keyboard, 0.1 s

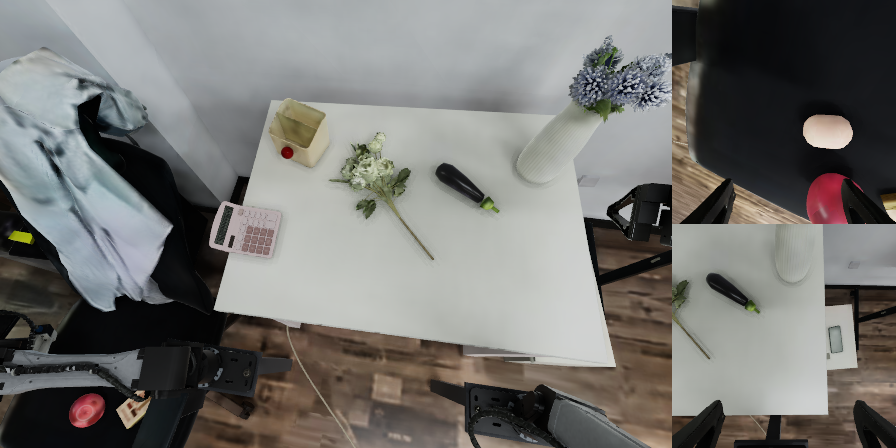R 382 403 171, 6 88 47, 99 1 -15, 93. L -837 909 -27, -24 97 -5, 96 24 16, 77. Camera 716, -7 92 39, 100 7 0

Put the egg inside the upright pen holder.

L> d6 f7 i2 q1 l2
